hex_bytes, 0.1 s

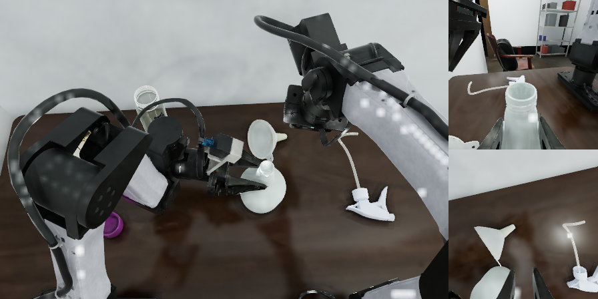R 147 572 335, 6 94 32, 99 0 -17, 17. L 59 610 237, 98 3 -18, -18 -1 -98, 36. Camera 720, -1 90 43, 100 1 0

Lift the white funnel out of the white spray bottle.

8007DA8598137B98F6960800800800800800800B7C
